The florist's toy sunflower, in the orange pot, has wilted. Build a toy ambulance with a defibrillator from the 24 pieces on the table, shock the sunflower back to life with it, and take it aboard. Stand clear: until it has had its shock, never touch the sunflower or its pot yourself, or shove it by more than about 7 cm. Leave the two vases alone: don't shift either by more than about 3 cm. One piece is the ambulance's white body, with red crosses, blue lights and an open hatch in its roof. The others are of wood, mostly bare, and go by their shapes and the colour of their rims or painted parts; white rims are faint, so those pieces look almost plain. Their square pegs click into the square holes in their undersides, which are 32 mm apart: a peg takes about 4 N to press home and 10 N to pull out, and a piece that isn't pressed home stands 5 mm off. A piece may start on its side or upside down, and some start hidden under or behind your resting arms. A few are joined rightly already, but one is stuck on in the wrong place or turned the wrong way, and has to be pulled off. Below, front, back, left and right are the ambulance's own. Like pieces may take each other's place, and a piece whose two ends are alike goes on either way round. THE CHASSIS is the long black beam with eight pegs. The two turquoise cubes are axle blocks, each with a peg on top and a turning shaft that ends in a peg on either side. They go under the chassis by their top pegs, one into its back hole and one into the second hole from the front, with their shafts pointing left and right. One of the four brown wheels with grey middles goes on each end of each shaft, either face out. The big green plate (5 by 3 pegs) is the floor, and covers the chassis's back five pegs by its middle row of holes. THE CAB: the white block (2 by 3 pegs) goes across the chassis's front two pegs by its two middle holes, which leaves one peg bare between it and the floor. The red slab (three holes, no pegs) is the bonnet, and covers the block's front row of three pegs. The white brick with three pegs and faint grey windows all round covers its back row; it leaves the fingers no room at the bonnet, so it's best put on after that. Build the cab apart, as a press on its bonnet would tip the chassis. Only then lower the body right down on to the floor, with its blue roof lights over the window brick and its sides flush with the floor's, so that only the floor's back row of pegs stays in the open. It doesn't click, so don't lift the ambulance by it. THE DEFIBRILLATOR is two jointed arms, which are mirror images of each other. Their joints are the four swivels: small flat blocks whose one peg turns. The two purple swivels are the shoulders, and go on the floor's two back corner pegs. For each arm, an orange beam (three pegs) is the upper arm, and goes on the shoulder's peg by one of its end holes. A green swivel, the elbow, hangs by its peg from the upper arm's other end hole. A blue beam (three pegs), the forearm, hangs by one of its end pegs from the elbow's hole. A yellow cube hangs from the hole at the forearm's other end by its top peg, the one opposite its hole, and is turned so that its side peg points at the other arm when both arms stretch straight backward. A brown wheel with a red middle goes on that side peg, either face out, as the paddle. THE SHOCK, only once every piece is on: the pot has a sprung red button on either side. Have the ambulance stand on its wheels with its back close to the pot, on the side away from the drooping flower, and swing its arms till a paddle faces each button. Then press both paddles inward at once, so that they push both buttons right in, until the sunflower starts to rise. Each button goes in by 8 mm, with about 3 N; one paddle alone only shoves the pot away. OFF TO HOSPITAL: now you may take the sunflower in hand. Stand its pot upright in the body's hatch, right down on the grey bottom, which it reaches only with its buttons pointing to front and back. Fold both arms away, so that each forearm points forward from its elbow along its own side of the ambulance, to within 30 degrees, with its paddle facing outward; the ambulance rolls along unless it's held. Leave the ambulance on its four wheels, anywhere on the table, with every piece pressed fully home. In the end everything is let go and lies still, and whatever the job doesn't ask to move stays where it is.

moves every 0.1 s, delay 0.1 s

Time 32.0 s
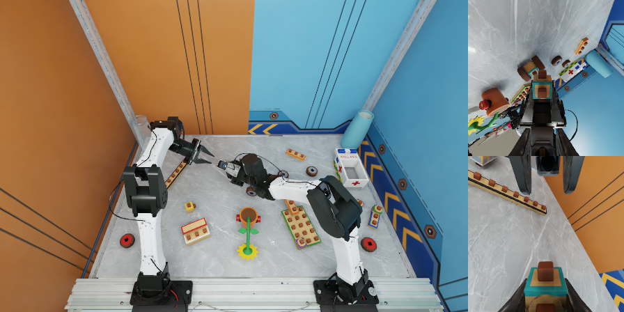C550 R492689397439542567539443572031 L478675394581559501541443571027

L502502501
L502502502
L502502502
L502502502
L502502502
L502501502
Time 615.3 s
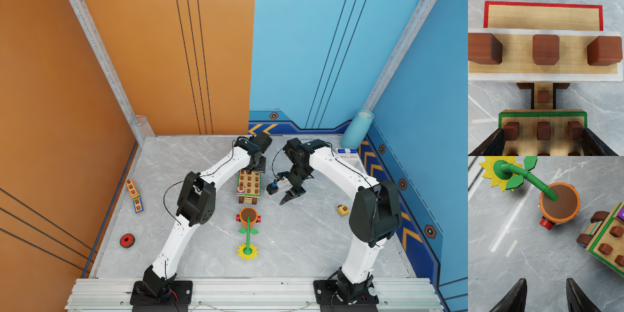C550 R539685354457588478449496586041 L518698402503589545599502489077

L502472514510497496490
L502472514510497496490
L502472514510497496490
L502472514510497496490
L502472514510497496490
L503473512510497496490
L503474510508498496490
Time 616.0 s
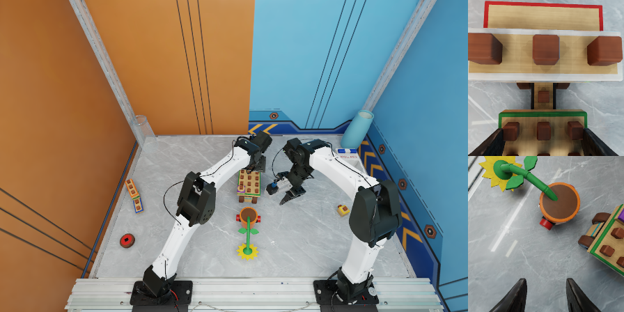C550 R539685354457588478449496586041 L518697404503588547600502490077

L502477507506499496490
L502478504505499496490
L502478504505499497490
L502479504505499497490
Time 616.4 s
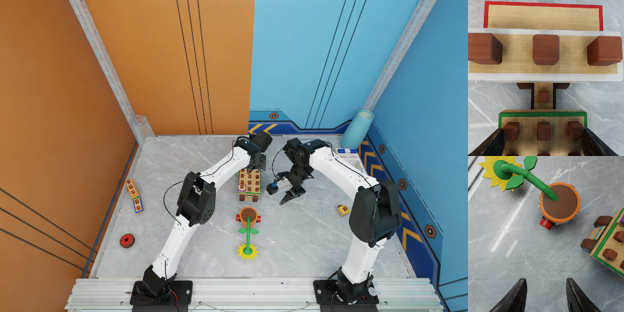C550 R539685354457588478449496586041 L518696405503587549600502492077

L501479503504500497490
L502479503504500497490
L502479503504500497490
L502479503504500497490
L502479503504500497490
L502482502503500497490
L501486501503500497490
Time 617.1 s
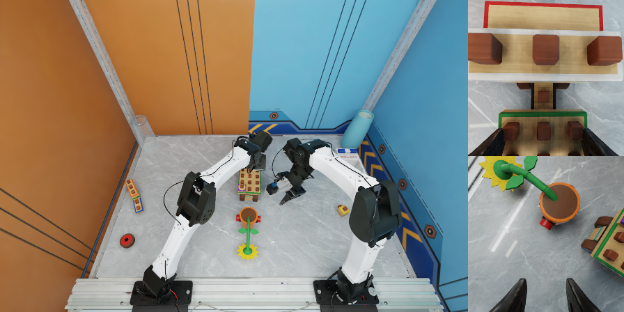C550 R539685354457588478449496586041 L518696405503587550600502492077

L500489500
L500493498501500498490
L499497497499501499490
L498501496
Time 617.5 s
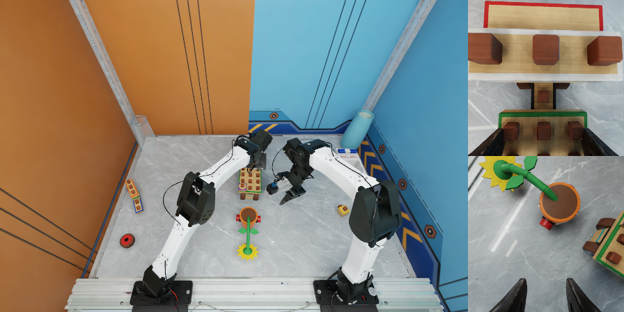C550 R539685354457588478449496586041 L518695406504586551600500492077

L498504495
L497507494497501500490
L497507493497501500490
L498506494497501500490
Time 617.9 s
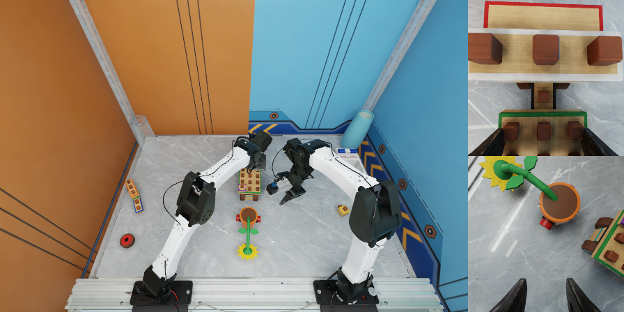C550 R539685354457588478449496586041 L518696405503586550600501492077

L498508494497501500490
L498507494497501500490
L498509494497501500490
L499510495497501499490
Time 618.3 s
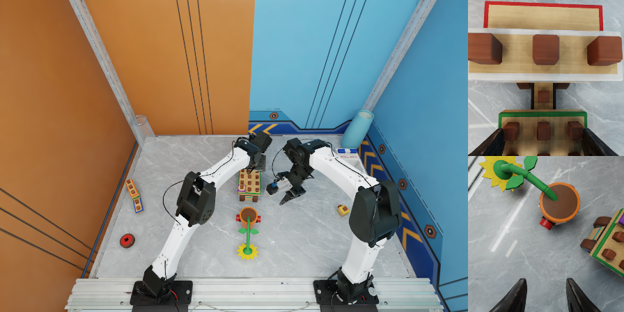C550 R539685354457588478449496586041 L518697405503587549600502492077

L499511495
L500511495
L500509495
L500509495
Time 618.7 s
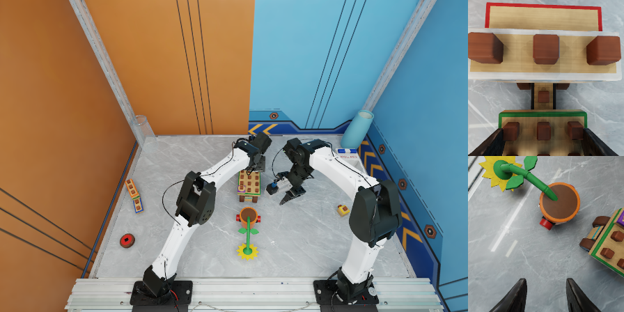C550 R539685354457588478449496586041 L517698405503587550600501492077

L499509495497501499490
L500509495497501499490
L500509495497501500490
L500509494497501500490
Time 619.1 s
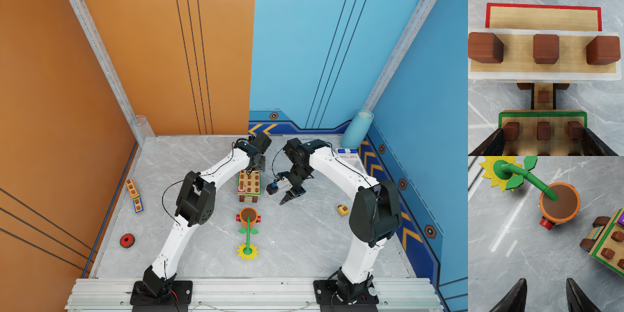C550 R539685354457588478449496586041 L517699405503587550600501492077

L500509494497501500490
L500509494497501500490
L500509494497501500490
L500508494497501500490
L500508494497501500490
L500508494497501500490
L500508495497501500490
L500508494497501500490
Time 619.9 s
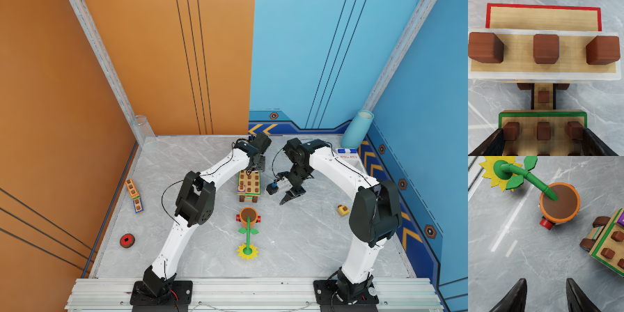C550 R539685354457588478449496586041 L517699405503586550600501492077

L500508495497501500490
L500508494497501500490
L500508494496501500490
L500508495496501500490
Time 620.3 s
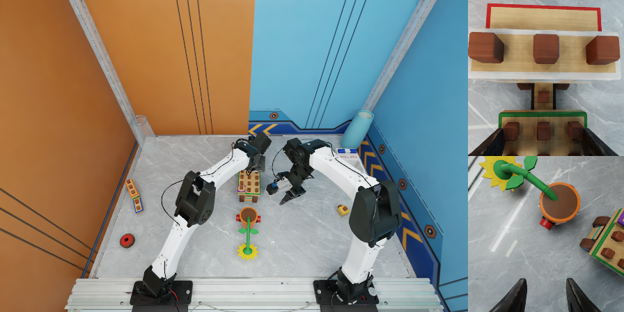C550 R539685354457588478449496586041 L517699405503586550600501492077

L500508495496501500490
L500508494496501500490
L500508494496501500490
L500508495496501500490
L500508495496501500490
L500508494496501500490
L500508494496501500490
L500508495496501500514
L500508495496501500508
L500508495496501500507
L498510493495501501500
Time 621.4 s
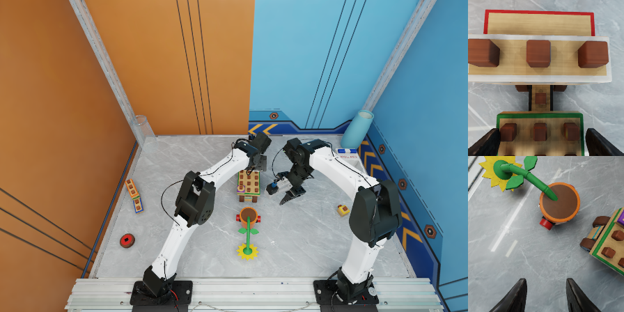C550 R539685354457588478449496586041 L518698406504586552600500492085

L498512492495501501500
L498512492495502502500
L498512492495502502500
L498503488495501501500
L498495485496501501500
L497485481497501501500
L496481477497500502500
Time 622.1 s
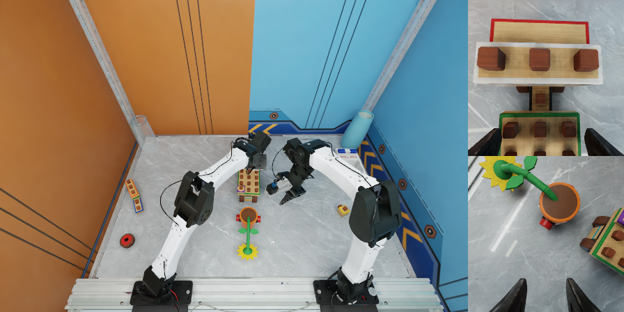C550 R539685354457588478449496586041 L518694406505585553600498492085

L495489476495500504500
L494501477493500506500
L494514481492500507500
L493518486492500507500
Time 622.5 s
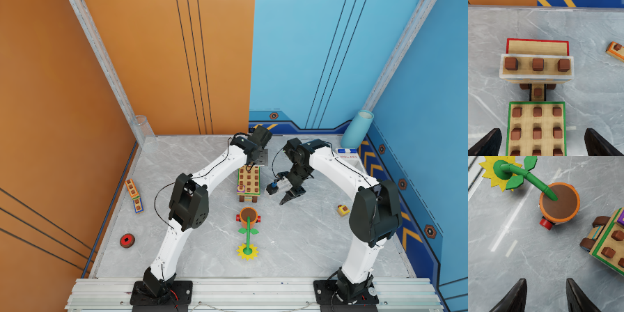C550 R539685354457588478449496586041 L518684402507583555600496492085

L493517489493500506500
L494516490494500505500
L495515491494500505500
L495515491494500505500
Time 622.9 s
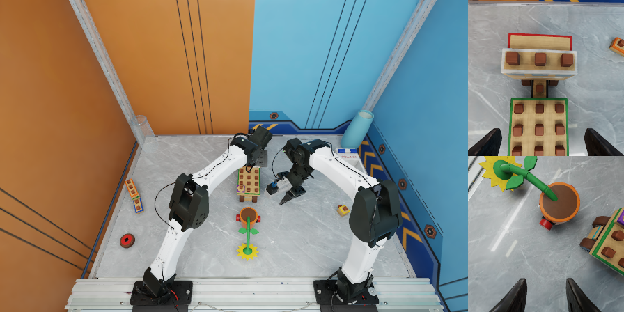C550 R539685354457588478449496586041 L518685402506584555600497493085

L495515491494501505500
L495515491494501505500
L496515491494501505500
L496515491494501505500
L496515491494501505500
L496515491495501505500
L496515491495501505500
L496514492495501504500
L497514492495501504500
L497514492495501504500
L497514492495501504500
L497514492495501504500
L497514493495501504500
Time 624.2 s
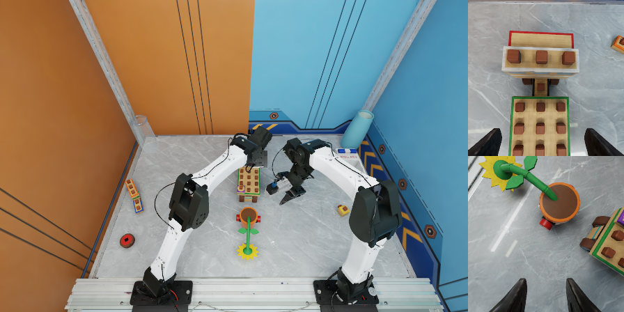C550 R539685354457588478449496586041 L517685401506584554600498493085

L497513493496501504500
L498511495497500503500
L499511496497500502500
L499511497497500502500
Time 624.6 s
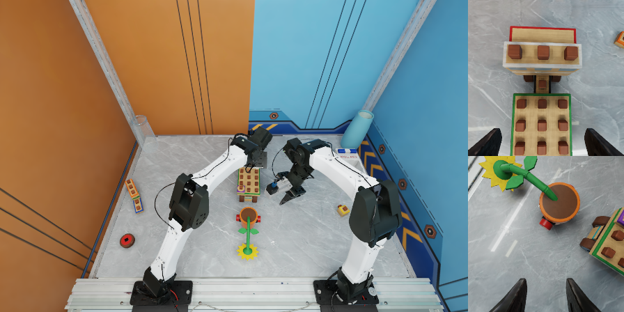C550 R539685354457588478449496586041 L517686400505585553600499493085

L499511497497500502500
L499510497497500502500
L499510498498500502500
L499510498498500502500
L500510498
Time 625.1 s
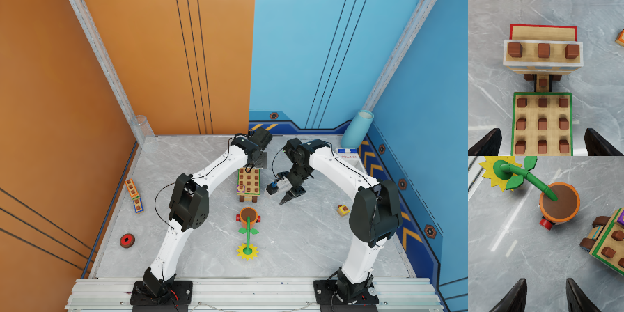C550 R539685354457588478449496586041 L517686400505585552600499493085

R508502501499507498500 L500510498
R517503502497514495500 L500510498
R530505503496525492500 L499510498
R539507502494533489500 L499510499
R543508502493539488500 L499510499
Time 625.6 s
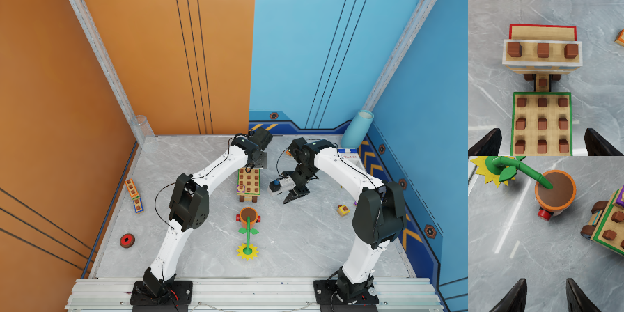C550 R544686355458589483462500592041 L517686400505585552600499493085

R544508504493542488500 L499510499
R544510504493543488500 L499510499
R544511504493544489500 L499510499
R544511505493545490500 L499509499
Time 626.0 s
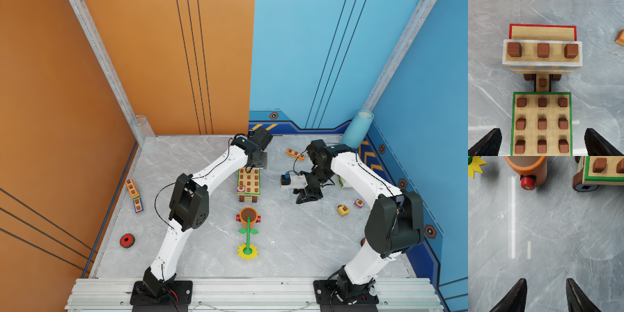C550 R561687356464593495507509599041 L517686400505585552600499493085

R544511505494545490500 L499509499
R543510506494545491500 L499509499
R543511505495545491500 L499509499
R544510505496546492500 L499509499
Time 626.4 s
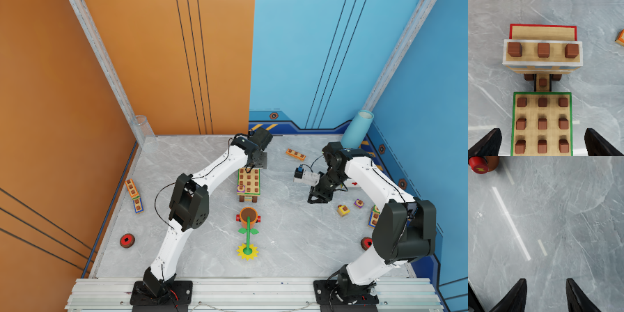C550 R573689358471596502545512588041 L517686400504585552600499493085

R544511504496546492500 L499509499
R544510505497546493500 L499509499
R544510506498546493500 L499509499
R544510506499546494500 L499509499
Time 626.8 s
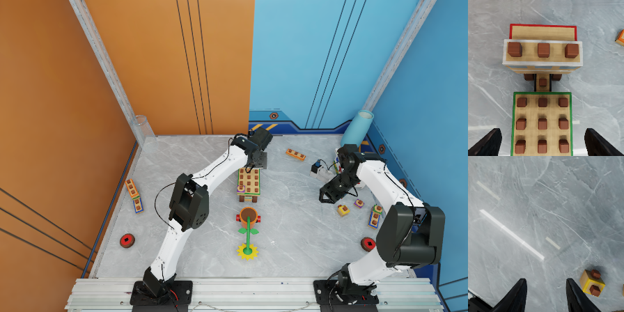C550 R589691359482598510584510554041 L517686400504585552600499493085

R544509506500546494500 L499509499
R544509507501546494500 L499509499
R544509507502546494500 L499508499
R544509507502546494500 L500505499
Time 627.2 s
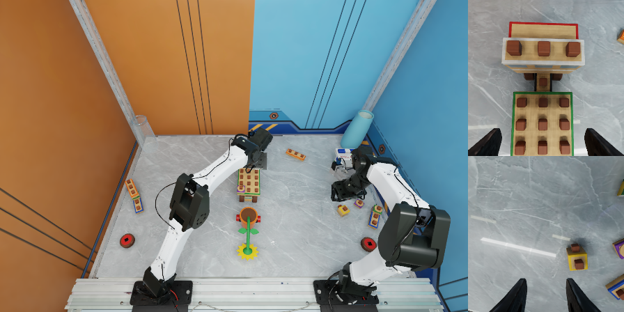C550 R602693359492599514599506511041 L517688400503586551600500493085

R545510507503546494500 L500502499
R545510507503547495500
R545512507504547495500
R545515508504547495500 L501498500
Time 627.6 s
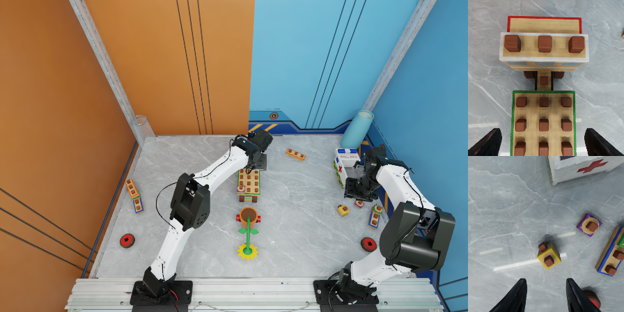C550 R614693360503598517596502472041 L516689400503586551600501493085

R546515509504546495500
R541522510504539496500 L500498500
R536527512505533496500 L500498500
R526525513505521496500
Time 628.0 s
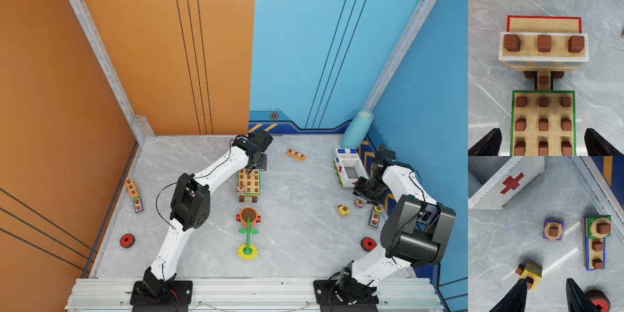C550 R627698361513598515574500433041 L516689400503586551600501493085

R516524512504512496500 L500497501
R510518508502506497500 L500497501
R507513506502504497500 L501497501
R505510504501503498500 L500497501
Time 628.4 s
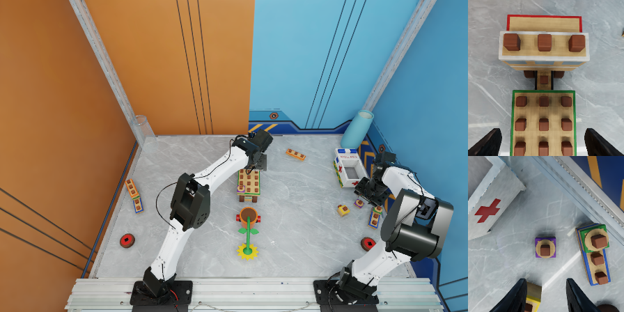C550 R630702363516597516568501426041 L516689399503586550600501493085

R504509503501502498500 L500497501
R504509502 L501497501
R504509501 L500497501
R503509501 L500497501
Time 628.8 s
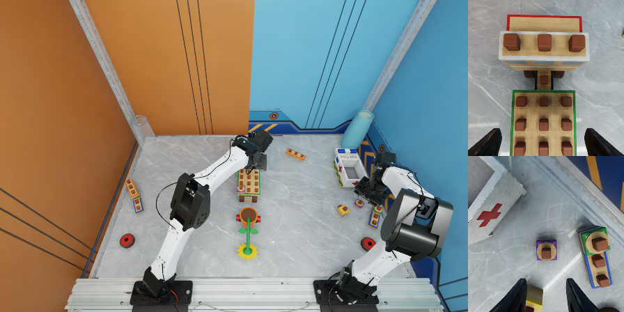C550 R631702363517597517567502426041 L516689399503586550600501493085

R503510501 L500497501
R503509501 L500497501
R503509501 L501497501
R503509501 L501497501
R503509501 L500497501
R503509501 L500497501
R503508500 L500497501
R503506501 L500497501
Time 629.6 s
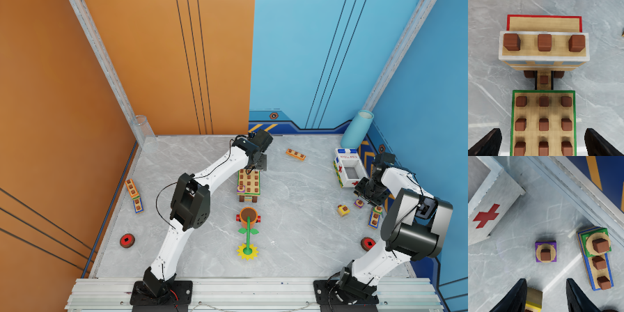C550 R631703363517597517567501426041 L516689399503586550600501493085

R502503501 L500497501
L500497501
L500497501
L501497501
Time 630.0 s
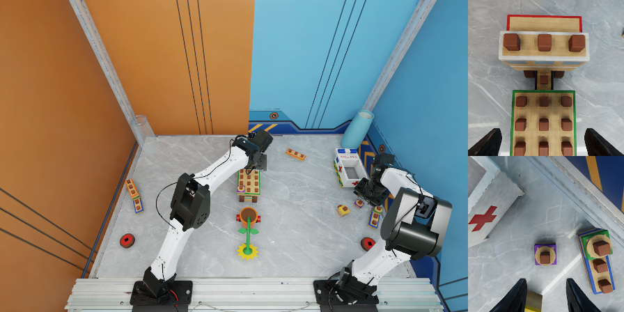C550 R631704364518597517567501425041 L516689399503586550600501493085

L501497501
L501497501
L501497501
L501497501
L501497501
L501497501
R500507501 L501497501
R501513502 L501497501
R501512502 L501497501
R501511503 L501497501
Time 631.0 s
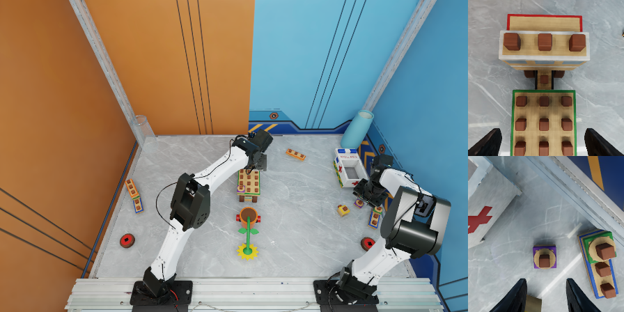C550 R631707363518597516566500425041 L516689399503586550600501493085

R502508505 L501497501
R502508505 L501497501
R502509504 L501497501
R502506503 L501497501
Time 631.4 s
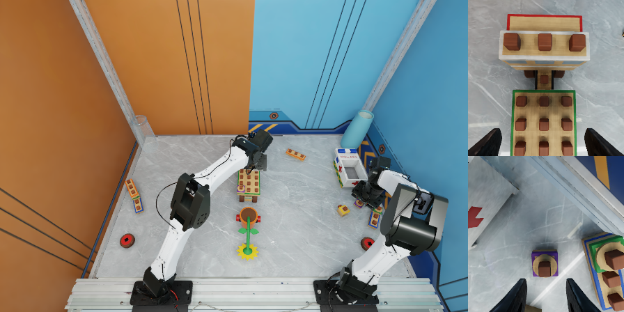C550 R632710364518597516566500425041 L516689399503586550600501493085

R502506503 L501497501
R502506503 L501497501
R502508503500501500500 L501497501
R502505502 L501497501
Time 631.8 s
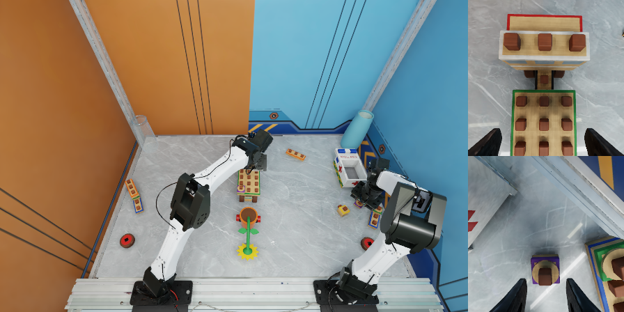C550 R632712365518597517566501425041 L516689399503586550600501493085

R501502502 L501497501
R501499502 L501497501
R501498502 L501497501
R501498502 L501498501
R501498502 L500498501
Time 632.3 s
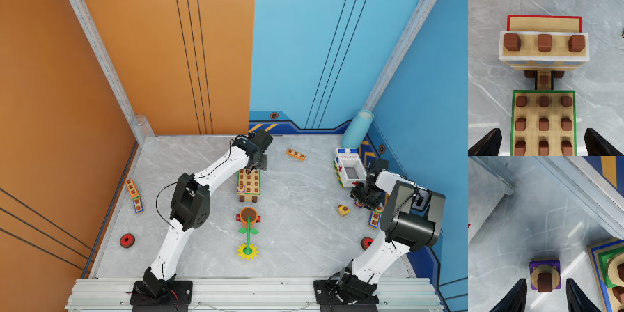C550 R632714365518597516566500425041 L516689400503586551600501493085

R501498501
R501498502
R501498502
R501498501
R501498502
R501498502
R500498501
R500498501
R501498502
R501498502
R501498502
R501498502
R500498502
R501498501
R501498502
R500498502
R501498502
R501498501
R500498502
R500498501
R501498502
R501498502501500499460
R501498502501500499460
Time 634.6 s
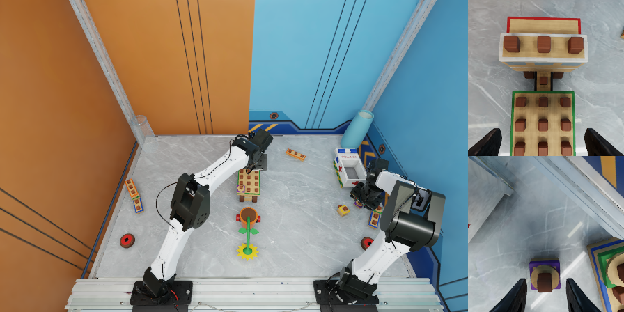C550 R632713365518597516566500425031 L517688400503586551600501493085

R500500500500500500480
R499501499500500500488
R499501499500500500488
R499501499500500500488
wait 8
R499493498 L489500497
R499485498 L478499495
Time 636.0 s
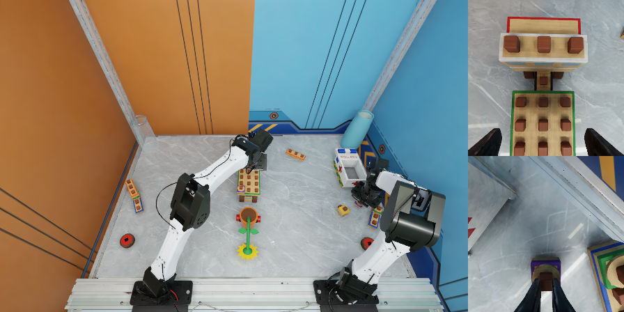C550 R633713366518597517566501424013 L516689400503586551600501493085

R499476498 L465497491
R499466498 L458488495
R501460501 L461484498503501496500
R491457504502497499490 L464485498503502496500
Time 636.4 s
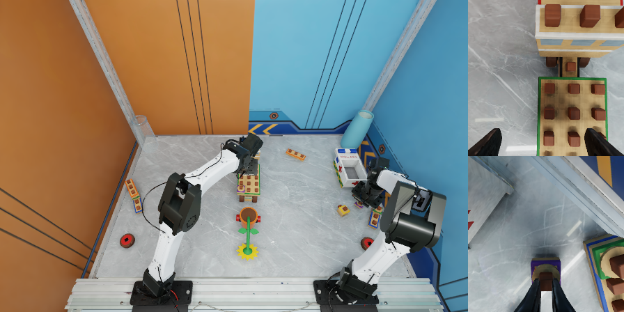C550 R632709365518597515565500424013 L502690395500587549600503495085

R479460503502495499490 L466490496502503496500
R472463501501494500490 L465495494501503497500
R461468502501492500490 L465496494501503498500
R458472504501492500490 L466494495502503498500
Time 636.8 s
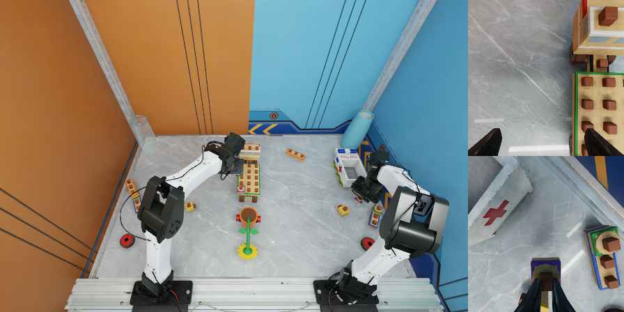C550 R627702365517597516569500427013 L491689393500587549600502495085

R455476503501492500490 L467494495502504497500
R467480502502494500490 L477494497501504497500
R468480501502494499490 L480495498501504497500
R466479501502494499490 L483496498501504498500
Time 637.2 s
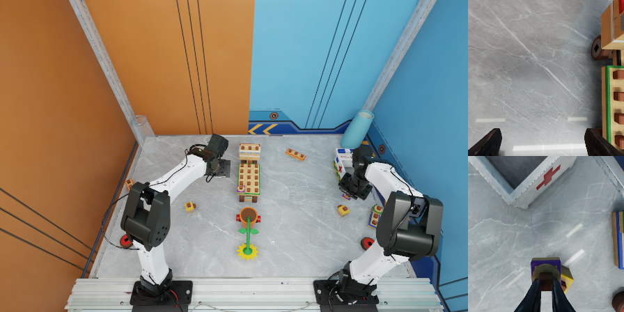C550 R613698367515597518576500435012 L479687392501586550600502495085

R458479501502492499490 L479499494500504498500
R466481501502494500490 L483498496500503498500
R468480501502495500490 L488496498501503498500
R466479502502495500490 L493497499501503498500
